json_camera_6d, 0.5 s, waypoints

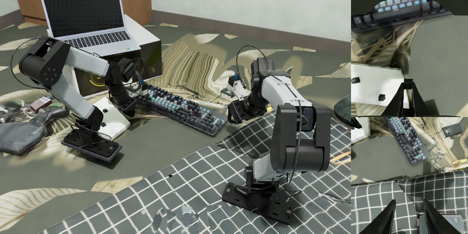R 204 0 989, -24 36 90, 89 -28 35, 55. L -179 -14 1200, 22 61 76, 69 45 -56, 16. Camera 822, 0 -78 -62
{"right": {"position": [0.204, 0.000, 0.989], "rotation": [-0.378, -0.889, 0.259, 0.893, -0.277, 0.354], "gripper": 0.055}, "left": {"position": [-0.179, -0.014, 1.200], "rotation": [0.686, -0.654, 0.318, 0.693, 0.453, -0.561], "gripper": 0.016}}

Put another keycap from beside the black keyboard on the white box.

{"right": {"position": [0.204, 0.000, 0.989], "rotation": [-0.377, -0.889, 0.259, 0.893, -0.276, 0.355], "gripper": 0.056}, "left": {"position": [-0.328, -0.053, 1.250], "rotation": [0.683, -0.664, 0.305, 0.689, 0.446, -0.572], "gripper": 0.002}}
